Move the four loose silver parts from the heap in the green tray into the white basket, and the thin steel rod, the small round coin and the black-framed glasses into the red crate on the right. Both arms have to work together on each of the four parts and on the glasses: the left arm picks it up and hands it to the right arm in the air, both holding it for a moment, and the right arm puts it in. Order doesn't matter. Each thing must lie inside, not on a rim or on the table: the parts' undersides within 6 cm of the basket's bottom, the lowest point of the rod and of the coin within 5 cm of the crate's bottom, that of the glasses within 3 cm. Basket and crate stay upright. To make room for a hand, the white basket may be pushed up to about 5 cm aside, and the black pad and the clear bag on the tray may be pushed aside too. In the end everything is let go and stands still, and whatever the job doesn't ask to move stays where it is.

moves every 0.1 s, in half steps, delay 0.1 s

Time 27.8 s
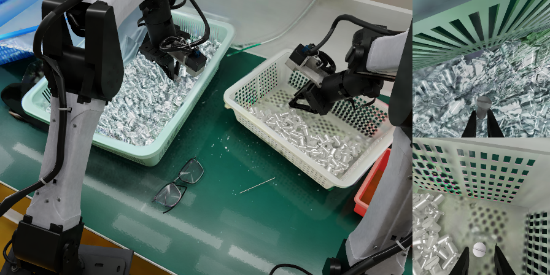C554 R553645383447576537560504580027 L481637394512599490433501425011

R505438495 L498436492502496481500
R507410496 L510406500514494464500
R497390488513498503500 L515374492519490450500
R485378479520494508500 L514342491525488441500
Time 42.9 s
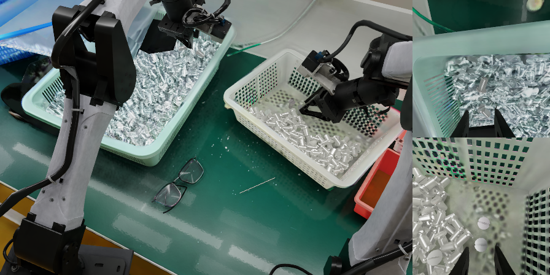C554 R558644378447576537560504580027 L493626412521596521453528416027

L502488501
L502490501
L502494501
hold
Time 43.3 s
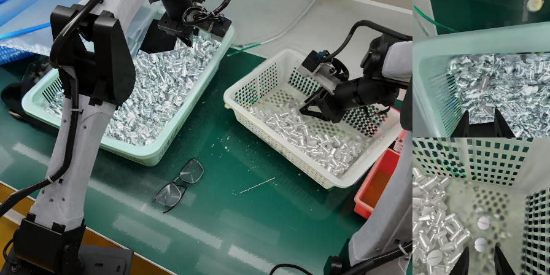C554 R558644378447576537560504580027 L493624412522595522454529416027

hold
L506508507500504500500
L509520510500508500500
L511540514498510500500
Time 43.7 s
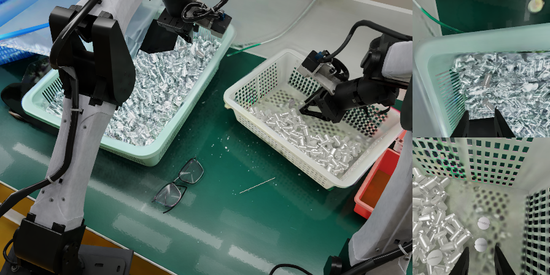C554 R558644378447576537560504580027 L494620413523594525454533418027

L510578506489510505500
L507582503485508506500
L506568499486506503500
L506564499488504503500
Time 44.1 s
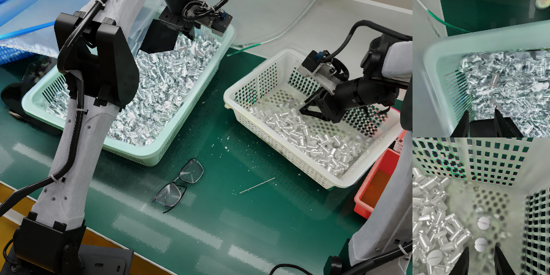C554 R558644378447576537560504580027 L495622415524594526451534420027

L503568497486502503500
L503568497486502503500
L503576497486502503500
L503584495484502504500
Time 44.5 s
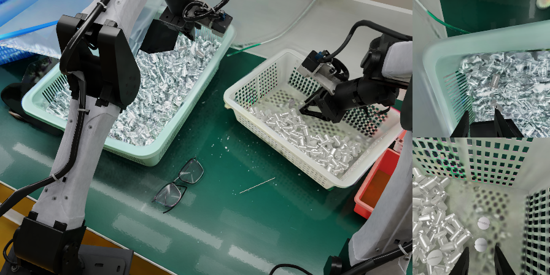C554 R558644378447576537560504580027 L495623416524593526451535420027

L499582488483502506500
L500552490488502503500
L500546490490502502500
L500542492490502502500
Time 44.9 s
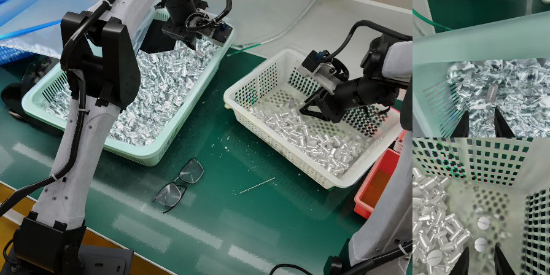C554 R558644378447576537560504580027 L495630416523595522450531419027

L500542490490502502500
L500534492492502502500
L500534490490502502500
L500532490490502502500
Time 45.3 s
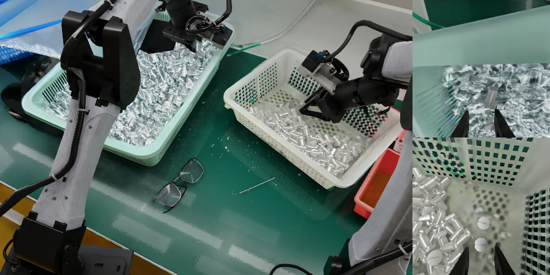C554 R558644378447576537560504580027 L495632416523595522450531419027

L500532490492502502500
L501532494494502501500
L500532492492502502500
L500530490490502502500
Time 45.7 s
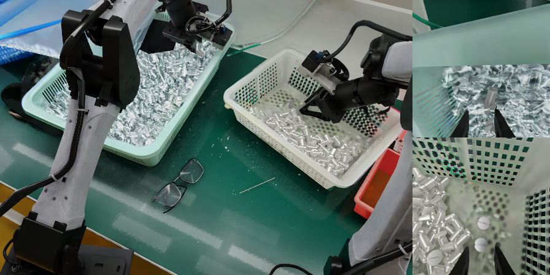C554 R558644378447576537560504580027 L495632416523595522450531419027

L500528490492502502500
L501526498
L502522500
L500514498
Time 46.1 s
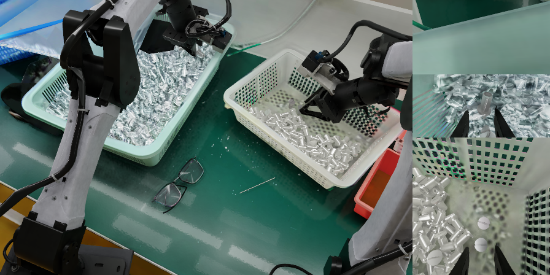C554 R558644378447576537560504580027 L495634415523595519449529419027

L500510500
L500508500
L500508500
L500508500
L500508500
L500508500
L500506500
L500506500
L500506500
L500506500
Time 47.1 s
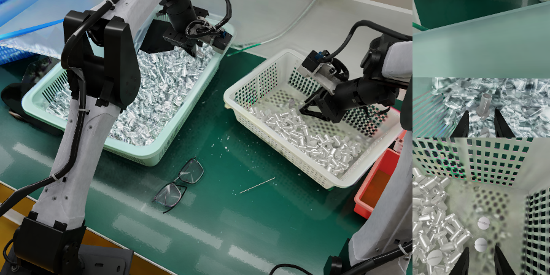C554 R558644378447576537560504580027 L495635415523596519449528419027

L498506500
L500506500498498500495
L500506500498498500495
L500506502500500500492
L500504502500500500492
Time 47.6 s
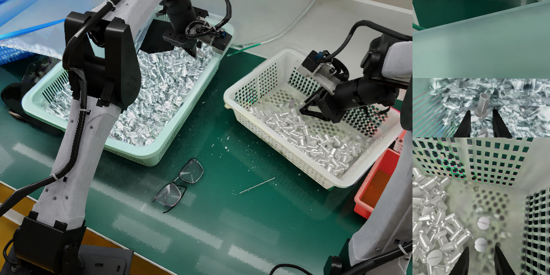C554 R558644378447576537560504580027 L495635414522596518449527419021

L500504502500500500492
L501502504502500500493
L503502503502500500494
L503502503502500500495
